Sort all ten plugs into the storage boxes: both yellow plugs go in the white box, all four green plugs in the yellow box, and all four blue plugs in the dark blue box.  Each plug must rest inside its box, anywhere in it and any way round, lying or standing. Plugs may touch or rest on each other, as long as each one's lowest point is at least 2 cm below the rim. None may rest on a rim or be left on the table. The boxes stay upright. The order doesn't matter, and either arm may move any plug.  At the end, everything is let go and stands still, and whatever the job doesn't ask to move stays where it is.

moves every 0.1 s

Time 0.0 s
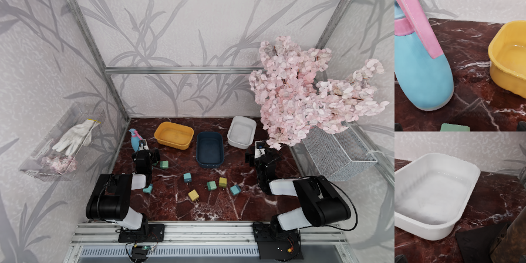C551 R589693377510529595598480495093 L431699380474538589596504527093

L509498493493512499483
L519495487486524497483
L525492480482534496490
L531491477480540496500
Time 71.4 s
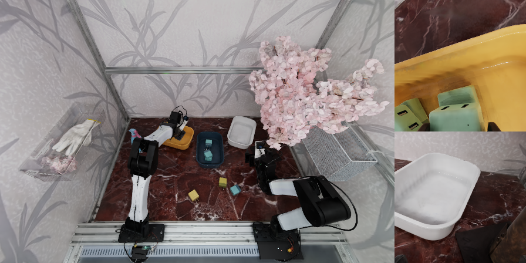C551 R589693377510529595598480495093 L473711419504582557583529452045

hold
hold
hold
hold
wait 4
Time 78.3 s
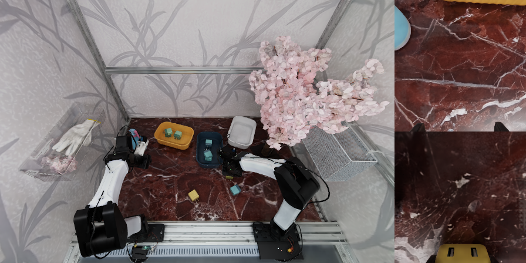C551 R553718353505596528599499484041 L437691357512586550597499477056

R500500500500500500488
R500500500500500500488
R503477507504499499490
R506454514508499497490
R509434541524495495490
R511420568539492493490
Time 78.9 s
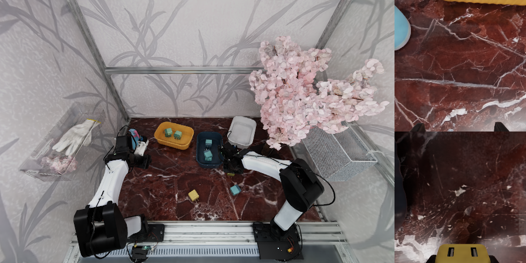C551 R554710358506593535599499487041 L437691357512586550597499477056

R511423581548491494490
R508430586550491495490
R505443576546491497490
R504450566542490499490
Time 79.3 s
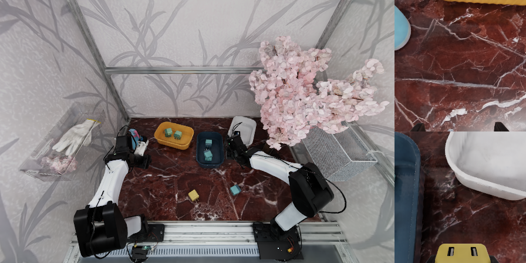C551 R558697379504573569600498496041 L437691357512586550597499477056

R506450558540490500490
R508447555540490501490
R511445551539490503490
R512445547539488504490
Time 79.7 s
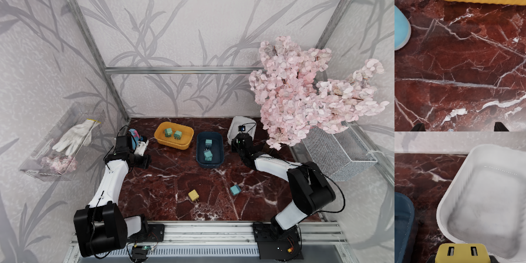C551 R563691391500552585600497501041 L437691357512586550597499477056

R516447544539488504490
R517447542539487504490
R514478536522489504490
R509509529506490503490
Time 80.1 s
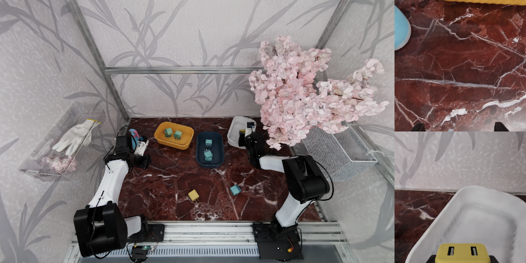C551 R575688404493530595600498507041 L437691357512586550597499477056

R503543512481492501490
R500564501463494499490
R498554498462497498490
R498545498465500497490
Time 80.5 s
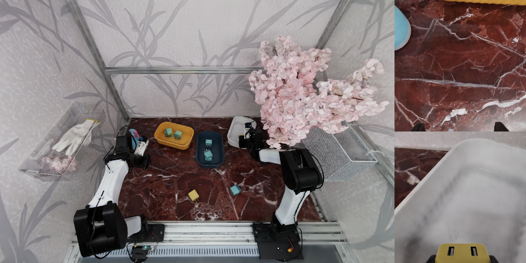C551 R576704407491557582599499512041 L437691357512586550597499477056

R497521507484501499490
R496499519500501501490
R496495515505500502490
R496494513505500502490
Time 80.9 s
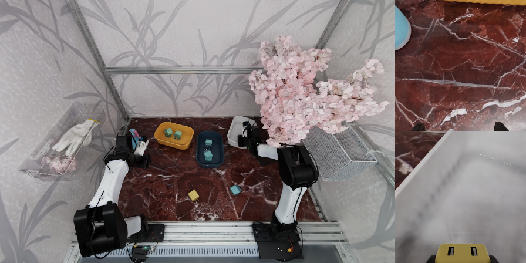C551 R576707409492563578599499511041 L437691357512586550597499477056

R496494510504500502490
R497494508504500501490
R497494508504500501490
R497494508503500501490
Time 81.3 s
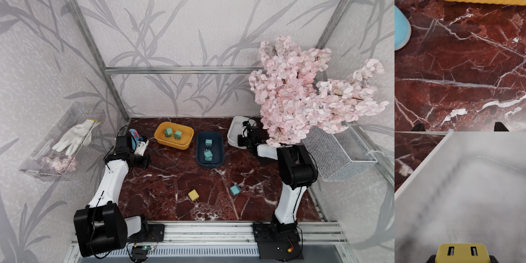C551 R576707410491562578599499511041 L437691357512586550597499477056

R497494507503500501490
R497494506
R498493504
R498493504
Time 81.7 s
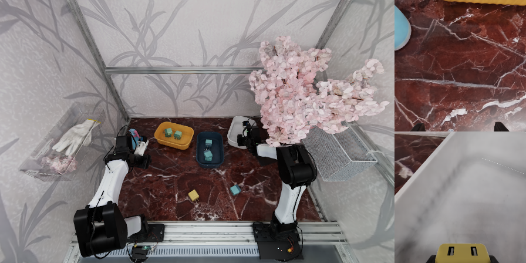C551 R576707411491561578599499511041 L437691357512586550597499477056

R499494503
R499495503
R500496502
R500497501
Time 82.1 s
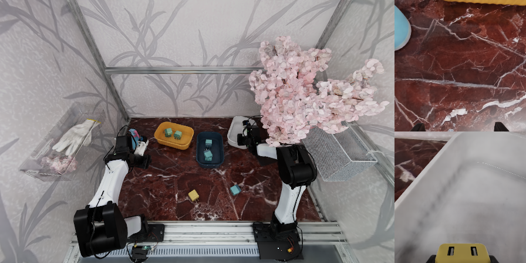C551 R576706411491560579599499511041 L437691357512586550597499477056

hold
hold
hold
R500499500500500500514
R500499500500500500511
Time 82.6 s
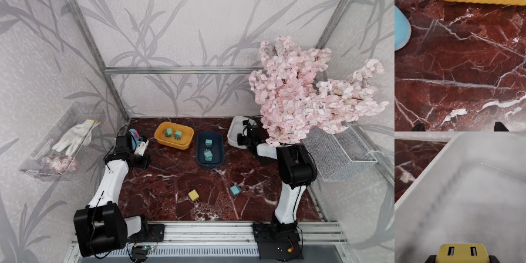C551 R576706411491560579599500511048 L437691357512586550597499477056

R500499500500500500508
hold
hold
hold
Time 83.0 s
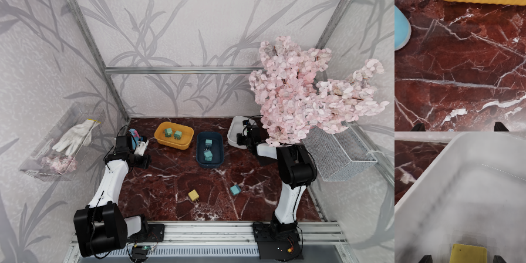C551 R576706412491560580599500511052 L437691357512586550597499477056

R498482499507500501500
R496464498514500502500
R491447496526500503500
R487435494536500504500
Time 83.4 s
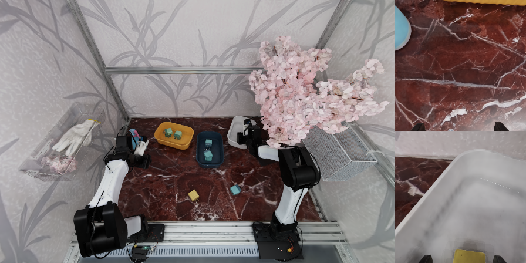C551 R575698411490549587599500511052 L437691357512586550597499477056

R482439489540500505500
R480447484540500506500
R477465475528500504524
R475477470518500503524
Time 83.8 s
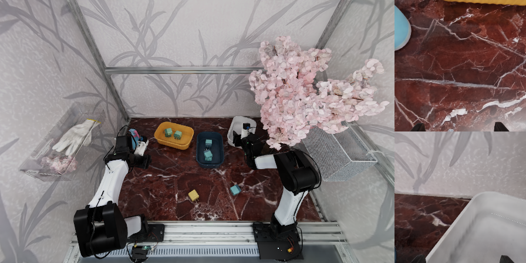C551 R568689407486523596599501514062 L437691357512586550597499477056

R472499464501499500513
R473515459489499497500
R471519449482498495500
R469525439477498493500
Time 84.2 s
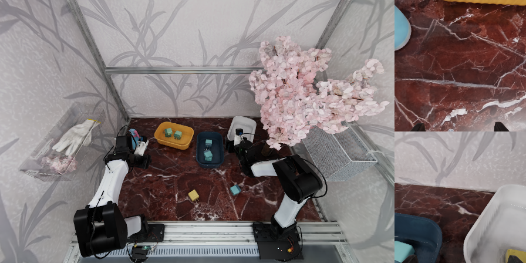C551 R554689394480526595598501520075 L437691357512586550597499477056

R468527428473496491500
R470527423472495489500
R477525421472495488500
R482526420472496487500
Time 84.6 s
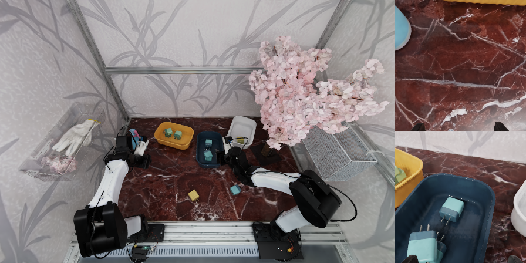C551 R538689372471545585595501531075 L437691357512586550597499477056

R487526420472496485500
R489522421474496485500
R489520421475497484500
R490522420475497482500
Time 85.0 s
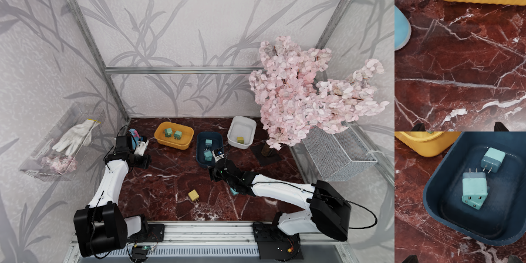C551 R529691351468563570591501541075 L437691357512586550597499477056

R488520419477497482500
R488517420478497483500
R482522424481497485500
R477526429483498486500
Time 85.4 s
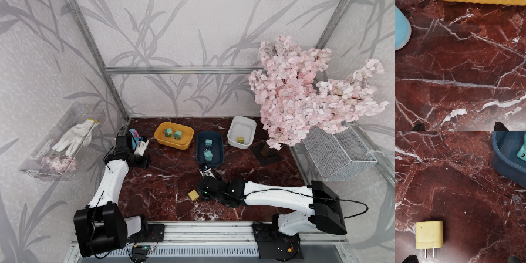C551 R514693323467580550586503551075 L437691357512586550597499477056

R476537457489496489500
R477544484494495491500
R491535502497497493500
R497519505499498496500
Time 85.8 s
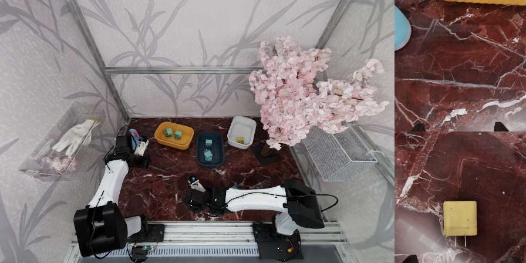C551 R506704315472586543584500555075 L437691357512586550597499477056

R500504502
hold
R504502500
R505502500501499497500
